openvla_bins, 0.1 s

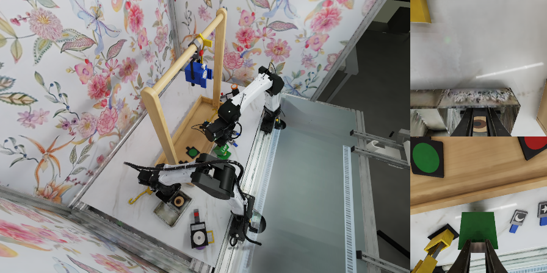R 80 35 916, -7 50 86, 59 -67 44, 19. L -159 283 850, 3 57 82, 59 -67 44, 17. Camera 883, -1 -56 -83

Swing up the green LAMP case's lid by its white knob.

124 126 130 127 129 127 33 128 128 128 128 128 128 31
